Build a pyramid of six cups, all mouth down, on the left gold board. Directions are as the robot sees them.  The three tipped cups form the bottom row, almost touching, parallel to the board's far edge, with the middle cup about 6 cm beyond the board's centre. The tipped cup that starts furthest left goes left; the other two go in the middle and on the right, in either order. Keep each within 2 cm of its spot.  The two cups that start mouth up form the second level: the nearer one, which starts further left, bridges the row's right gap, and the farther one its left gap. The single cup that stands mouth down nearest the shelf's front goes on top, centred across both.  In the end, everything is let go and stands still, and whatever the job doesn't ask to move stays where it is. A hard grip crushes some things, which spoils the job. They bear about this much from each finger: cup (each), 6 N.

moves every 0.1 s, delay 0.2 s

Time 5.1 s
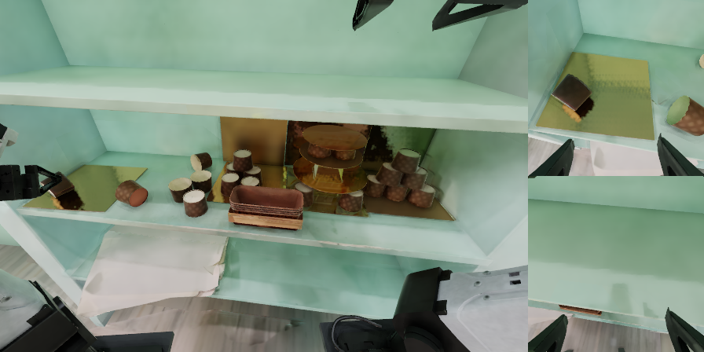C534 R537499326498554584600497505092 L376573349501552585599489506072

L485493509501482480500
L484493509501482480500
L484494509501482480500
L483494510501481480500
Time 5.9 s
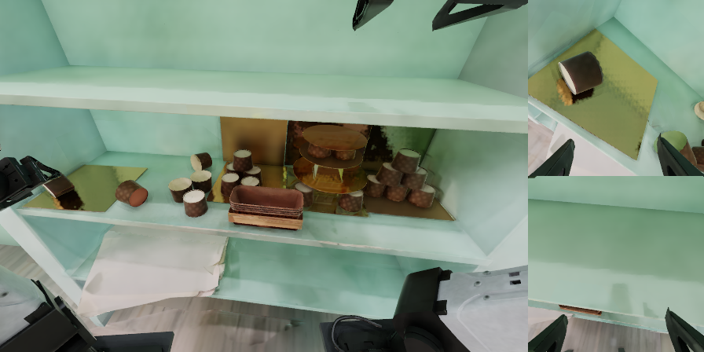C534 R537499326498554584600497505092 L371577352495556583578451538072

L483493509502481481500
L482493510503480481500
L483493510503480482500
L483494510503480481500
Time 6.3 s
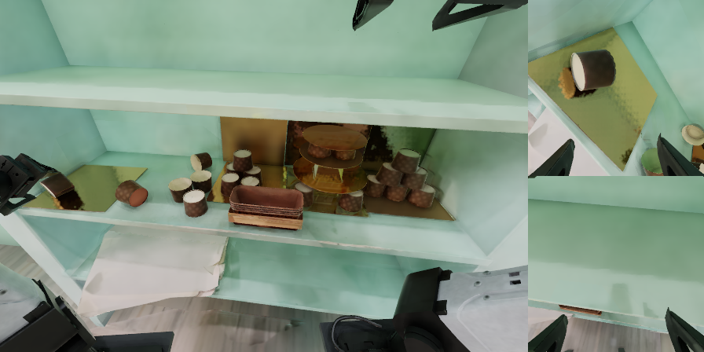C534 R537499326498554584600497505092 L368578354491557582558436551072

L483493510503480482500
L482493510504480482500
L482493510504480482500
L482494509504479482500
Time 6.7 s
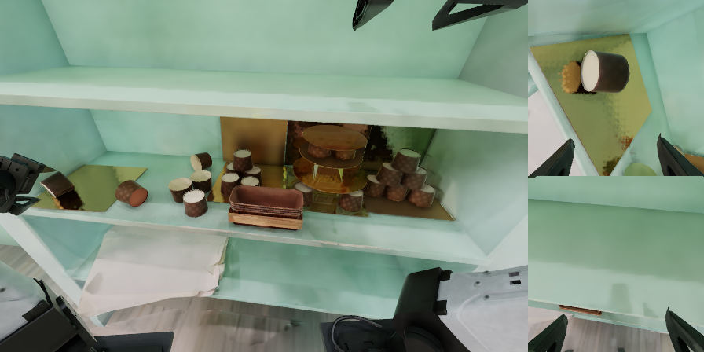C534 R537499326498554584600497505092 L366580356488558580533426559072

L482494509504479482500
L483494510505479482500
L482494510505479482500
L483495509505479482500
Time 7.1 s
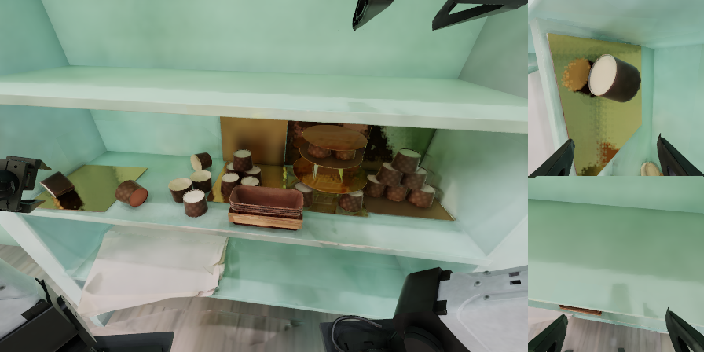C534 R537499326498554584600497505092 L363582358485560579505421561072

L483495509505479483500
L483495509505479483500
L483496509505479483500
L483497509506478483500
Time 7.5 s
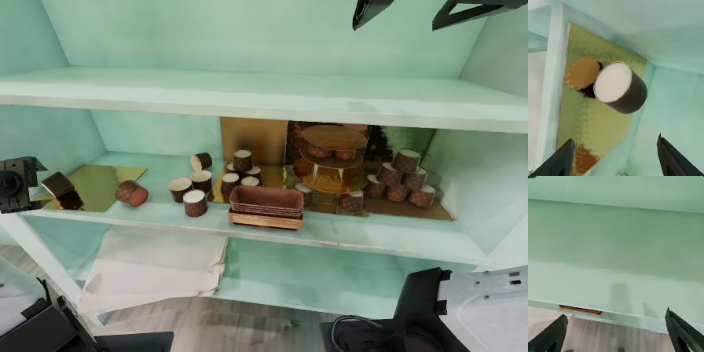C534 R537499326498554584600497505092 L361584359482561577477421557072

L484498508506478483500
L485498507505479483500
L486498506505480484500
L486495506505484489500
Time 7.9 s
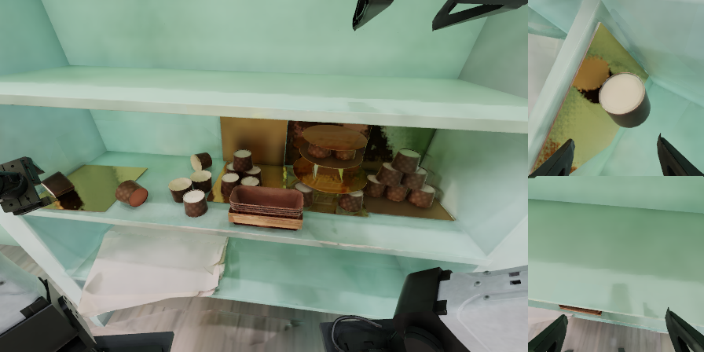C534 R537499326498554584600497505092 L360587361479562575452426547072

L486495507505484489500
L485496507505484489500
L486495507505485491500
L487492506504489495500
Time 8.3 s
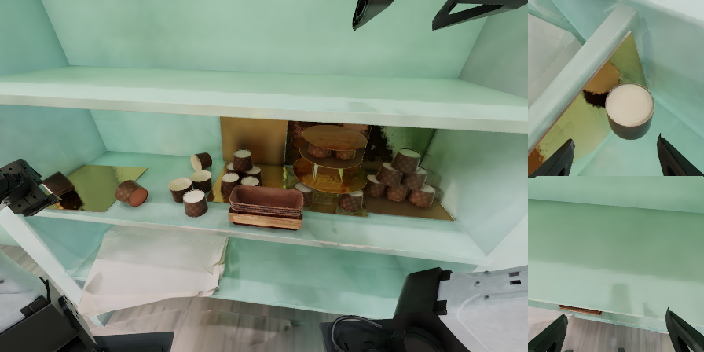C534 R537499326498554584600497505092 L358589361476563574435433536072

L489491506502493498500
L489490505502496501500
L490490505501498502500
L491491504
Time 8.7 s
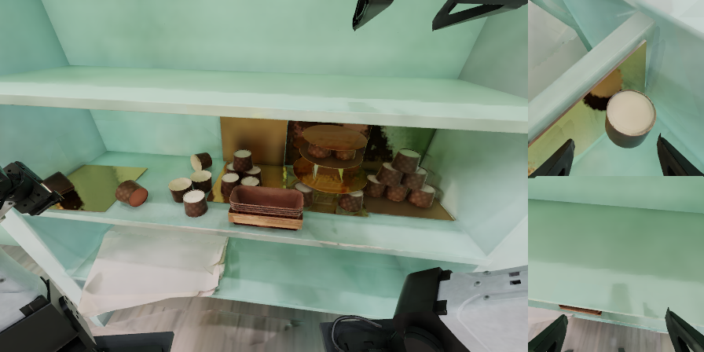C534 R537499326498554584600497505092 L357590362474563573428437529072

L490491504501499503500
L493493503
L496497501
L498499500
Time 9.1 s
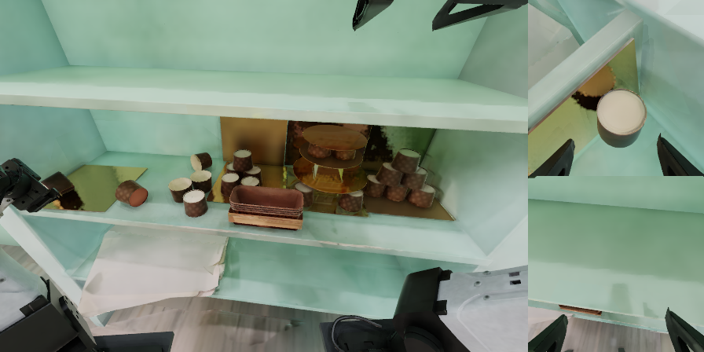C534 R537499326498554584600497505092 L355588363472562573429435528072

hold
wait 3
L494497503498500499500
L487492507496500499500
L487494507495500499500
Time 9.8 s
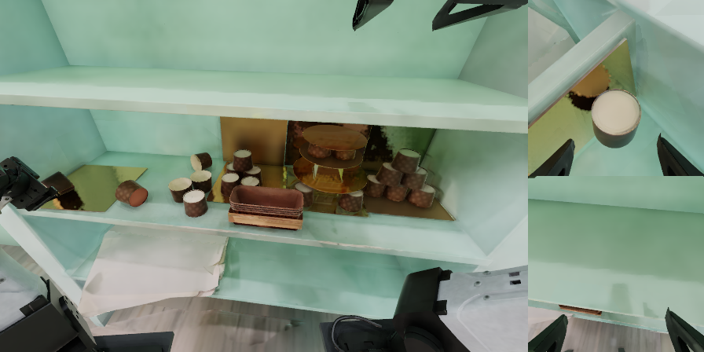C534 R537499326498554584600497505092 L355588363473563572428437528072

L490499505494500499500
L495507502493500498500
L497510502493500498500
L499508504494501499500
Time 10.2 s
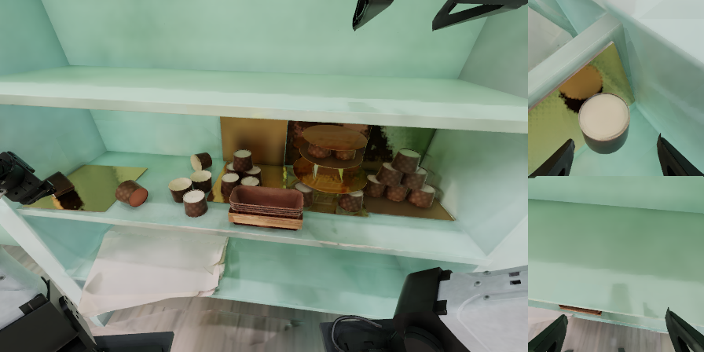C534 R537499326498554584600497505092 L351587365475569568425442532072

L500507505494501500500
L501505506495501500500
L500505505495501501500
L500504505495501501500
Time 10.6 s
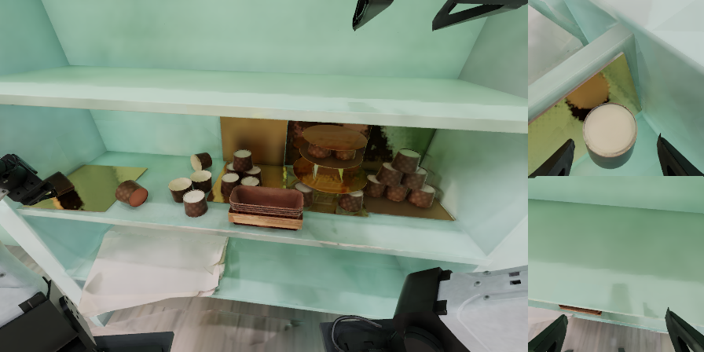C534 R537499326498554584600497505092 L351590366477574563423447535072

L500503506495501501500
L501503506496501501500
L502504505496501501500
L503505504496501500500
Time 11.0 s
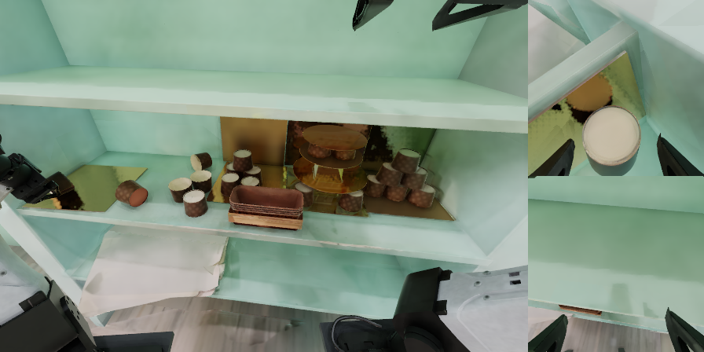C534 R537499326498554584600497505092 L351591367477577559423449537072

L502505504496500500500
L501505505497500500500
L500506505
L500505504499500500492
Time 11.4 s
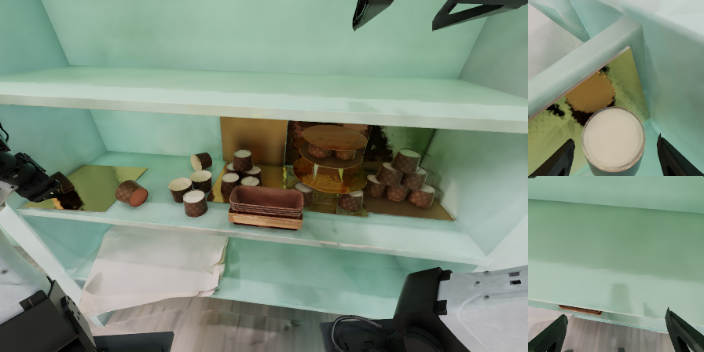C534 R537499326498554584600497505092 L352592369478580556422451539072

L501504502499500500492
L501501501
hold
hold
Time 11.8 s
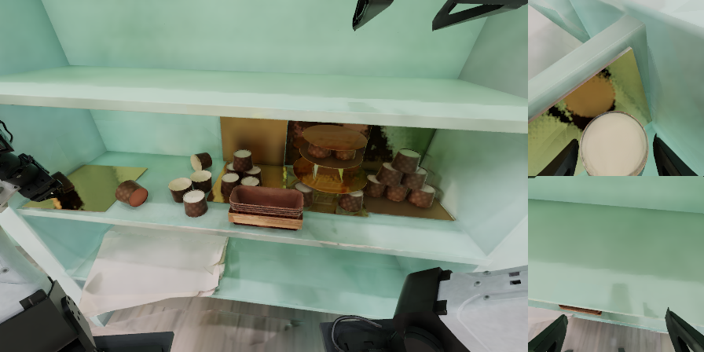C534 R537499326498554584600497505092 L351594369478580555422451540065

L502500502
L501500501
hold
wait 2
L500501500500500500492
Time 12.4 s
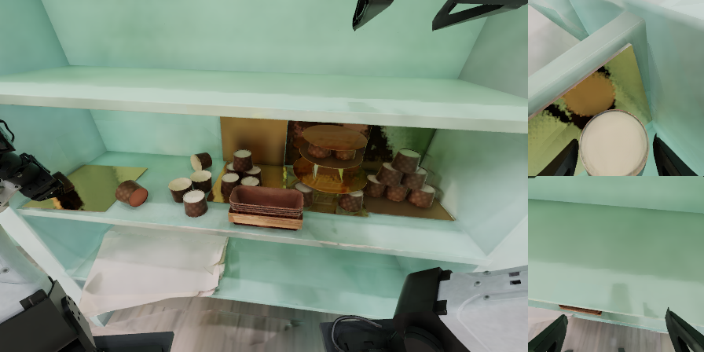C534 R537499326498554584600497505092 L352594370478580555423451540065

L500501500500500500492
hold
hold
hold
hold
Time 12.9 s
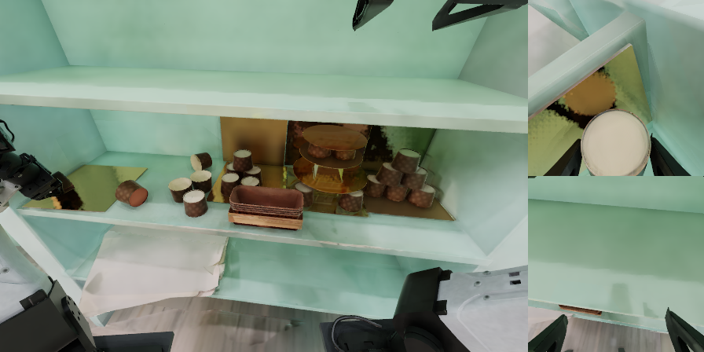C534 R537499326498554584600497505092 L352594370478580555423451540057

hold
hold
hold
hold
L500501500500500500505
L500501500500500500505
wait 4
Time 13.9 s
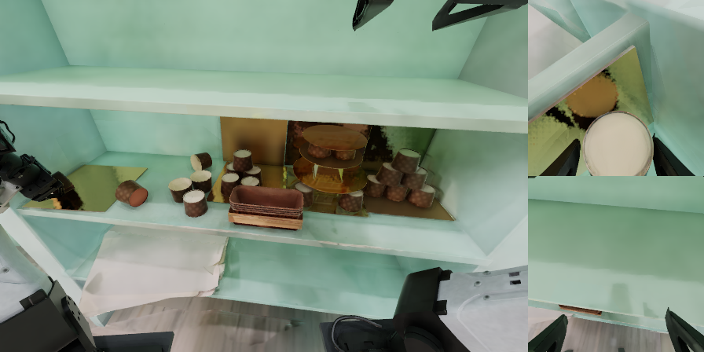C534 R537499326498554584600497505092 L352594370478581555422452540062

L500498500500500501494
L500498500500500501494
hold
hold
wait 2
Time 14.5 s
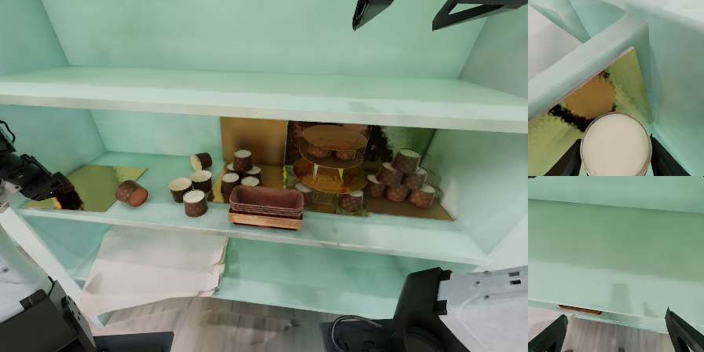C534 R537499326498554584600497505092 L352594370478581555423451540057

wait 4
L502494498502500501500
L504490497505500502500
L506490494507500502500
L506489494509500502500
L505488495512500503500
L507488497515501503500
